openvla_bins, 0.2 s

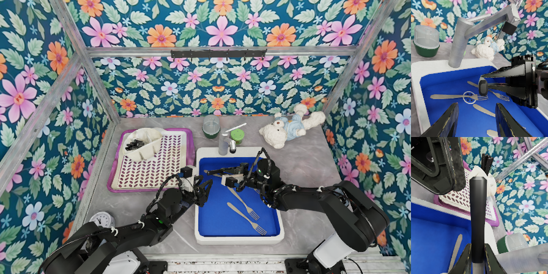R 68 135 850, -87 -18 46, 14 -98 -13, 15. L 1 160 808, 64 -50 59, 75 21 -63, 45. Camera 892, -1 -63 -78

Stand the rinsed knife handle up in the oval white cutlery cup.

128 128 129 128 128 129 0 131 124 132 128 128 127 125
